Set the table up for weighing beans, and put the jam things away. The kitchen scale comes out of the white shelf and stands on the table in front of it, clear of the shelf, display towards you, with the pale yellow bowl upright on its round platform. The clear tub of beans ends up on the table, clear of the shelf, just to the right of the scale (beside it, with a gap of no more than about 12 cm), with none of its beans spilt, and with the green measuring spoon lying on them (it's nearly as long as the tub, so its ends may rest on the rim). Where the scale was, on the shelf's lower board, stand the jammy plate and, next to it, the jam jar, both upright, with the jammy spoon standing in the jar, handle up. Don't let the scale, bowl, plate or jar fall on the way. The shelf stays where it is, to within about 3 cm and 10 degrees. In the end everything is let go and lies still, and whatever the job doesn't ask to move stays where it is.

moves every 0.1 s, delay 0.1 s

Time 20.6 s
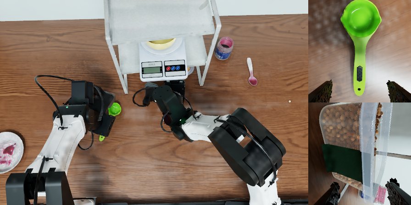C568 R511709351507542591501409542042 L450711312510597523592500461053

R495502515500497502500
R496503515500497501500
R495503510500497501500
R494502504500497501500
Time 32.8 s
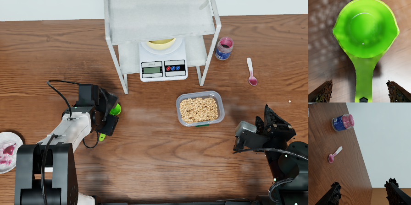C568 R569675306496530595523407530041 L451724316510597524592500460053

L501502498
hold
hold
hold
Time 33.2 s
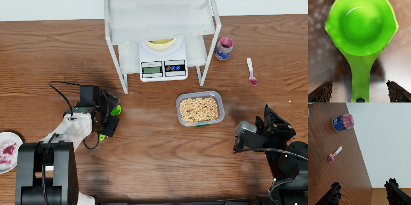C568 R569675306496530595523407530041 L451725315510597523592500460053

hold
L500499501500499500460
L500500501500499500460
L499499501500500500469
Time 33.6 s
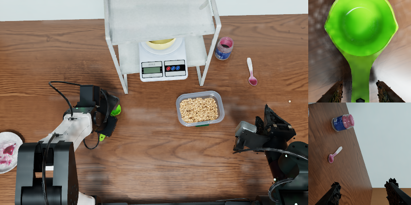C568 R569675306496530595523407530041 L451725315510597523592500460025

L499499501500500500483
L499500501500500500483
L499500501500500500483
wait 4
L499491501
L500482501
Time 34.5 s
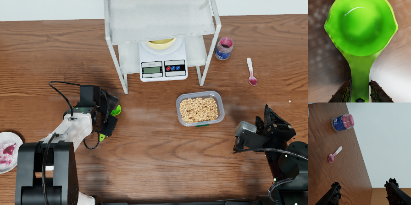C568 R569675306496530595523407530041 L452725315510597523592499460018

L500476503
L499471507504500500490
L499474512507500500490
L499479512507500500490
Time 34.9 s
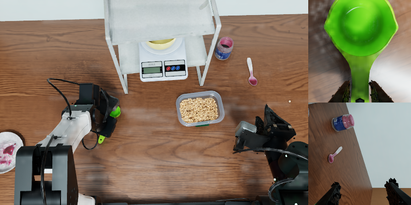C568 R569675306496530595523407530041 L452721313510598518592498460018

L500485509505500500490
L500487508505500500490
L499487509505500500490
L499487508505500500490
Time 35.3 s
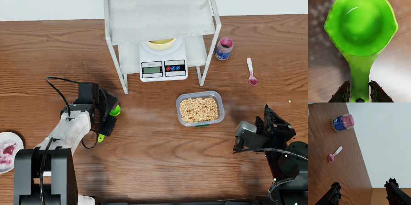C568 R569675306496530595523407530041 L452720313510598519592498460018

L500488507504500500490
L500492504
L500497502
hold
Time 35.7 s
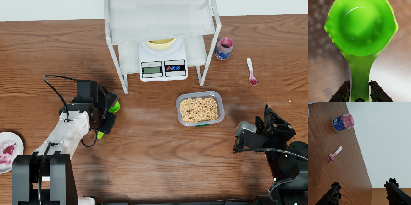C568 R569675306496530595523407530041 L452717315510597523592500460018

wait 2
L510495498500504500490
L520490496499508499490
L538479493499517500490
L551472491499523500490
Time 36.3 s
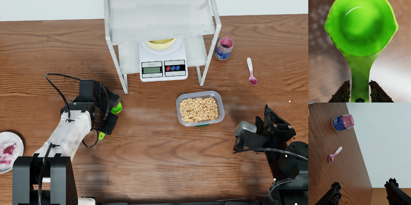C568 R569675306496530595523407530041 L455716313511597520590498456018

L562467492500529500490
L566466492499533500490
L571469495499535501490
L573473499498536502490
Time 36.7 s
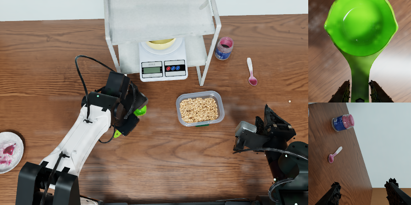C568 R569675306496530595523407530041 L475703310516598513571498430018

L574485505496534504490
L573493509496532505490
L573500516497529506490
L572505520498526506490
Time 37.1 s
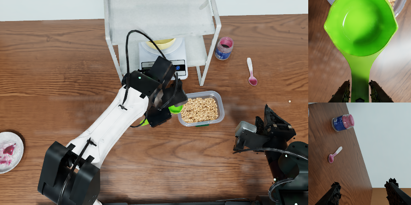C568 R569675306496530595523408530041 L504693313516599504537498407018

L565514523499521506490
L557521522500518506490
L540525516500513506490
L529526512501509505490
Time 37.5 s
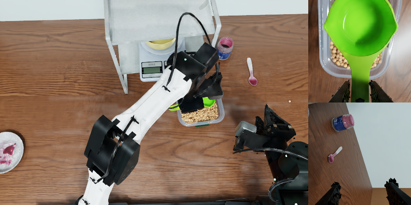C568 R569675306496530595523408530041 L523694320514599502519499402018

L514521505500505504490
L506517501499503504490
L501515499499502504490
L501516499499502504490
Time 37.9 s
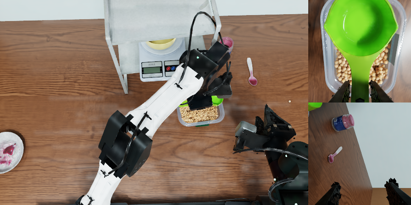C568 R569675306496530595523408530041 L528696323513599503514501401018

L500517498498502504490
L501517498498502504490
L501515497498501503490
L501509498
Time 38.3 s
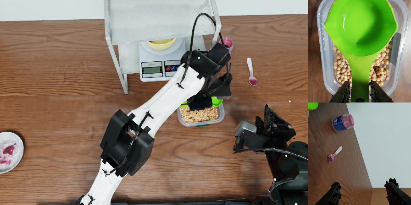C568 R569675306496530595523408530041 L528699322510599501513499401018

L500503499
hold
hold
hold
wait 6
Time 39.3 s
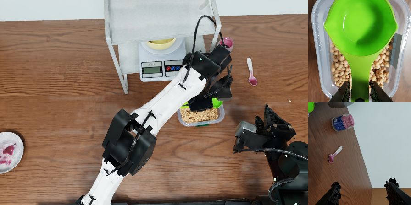C568 R569675306496530595523408530041 L528700322510599501513500401018

hold
hold
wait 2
L500505501
L500511501
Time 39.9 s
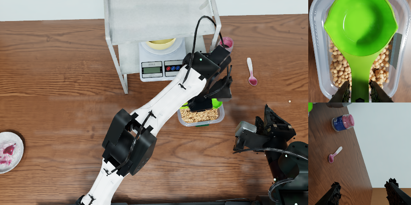C568 R569675306496530595523408530041 L528700322510599501513499401018

L499515501
L498516501
L498516501
L498516501
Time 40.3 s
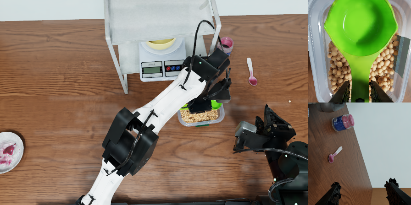C568 R569675306496530595523408530041 L529705323511599501513500401018

L497512501
L498507501
L498503501
L498502502
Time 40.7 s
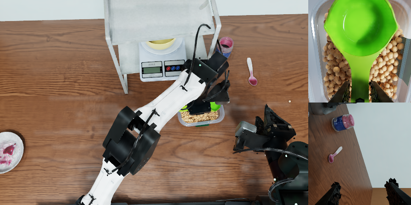C568 R569675306496530595523408530041 L528708322510599501513500401018

L498502502
L498502502
L499502501
hold
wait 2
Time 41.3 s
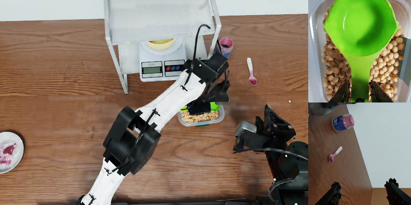C568 R569675306496530595523408530041 L528708322510600501513499401018

hold
R500500500500500500519 L500500500500500499527
R500500501500500500519 L500500500500500499527
R500500501500500500508 L499499500500500500520
L500498500
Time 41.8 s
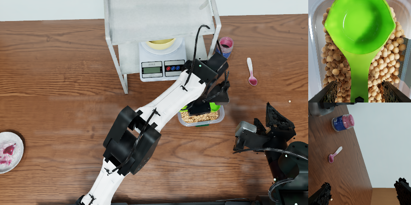C568 R569675306496530595523408530059 L528709322510600501512499401043

L500498500
L500498500
L500498500
L500498500
L499489500
L498480500
L499470502
L502461506503500497500
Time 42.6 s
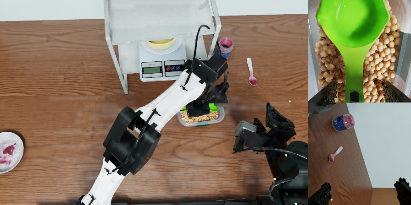C568 R569675307496530595523408531059 L527708321508600498512497401043

L501460506504501497500
L498461504504501498500
R491502508498494501500 L486461497505501498500
R481505515497489501500 L476459491506501498500
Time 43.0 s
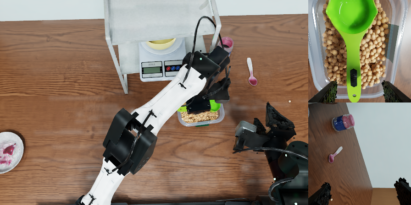C568 R569675307496530595523407530059 L526700320507600497511496401043

R464510527498476502500 L456453483507500498500
R451509535503466503500 L443448480507498497500
R444512533508458501500 L433447484508495495500
R441515526511454500500 L431449489508493494500
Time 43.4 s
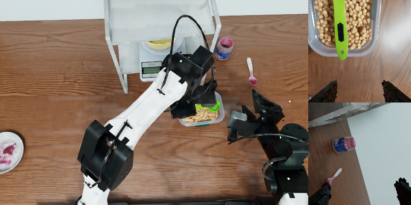C568 R557677321469524592517406531059 L508687313508600500515499401043

R443518519515453497500 L430453491507490493500
R446518515518454496500 L431456489506489492500
R446516516522457494500 L432459485506486490500
R445508520526461494500 L434459482506485489500
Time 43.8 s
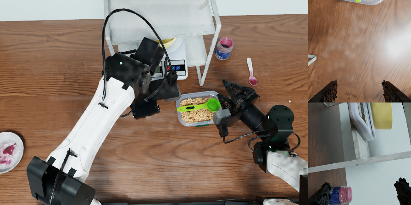C568 R542682330436510576507402518059 L486674311513599508528504404043

R454505517518473495500 L441463480506484490500
R463503512509484497500 L449468481507484490500
R480496506506493498500 L465477485506487492500
R491494505504497499500 L475482488504490493500
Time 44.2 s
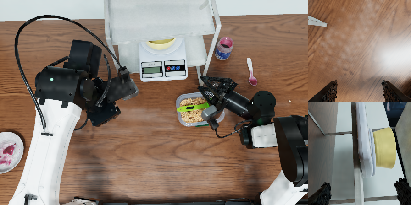C568 R528685336418500557501400503059 L464663306519597517549506413043

R499496504503499499500 L490489492502495495500
R500497504 L498493495502498497500
R500497504 L503494496502501498500
R500497504 L502494496
